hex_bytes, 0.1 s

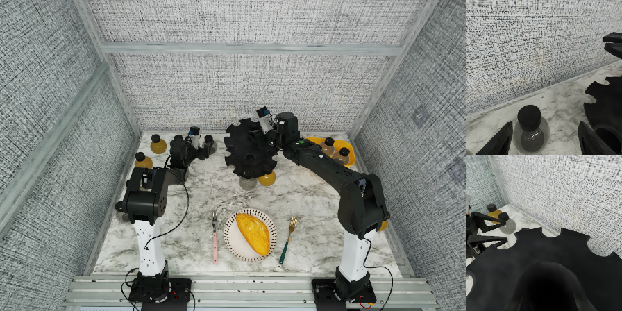R 84 636 644, -61 39 69, 76 1 65, 38. L -122 731 684, 48 15 86, 87 -1 -49, 67. Camera 888, 0 77 63, 100 0 0

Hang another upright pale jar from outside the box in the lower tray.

800800800800800800A9480B7C081D7E87FD80746D
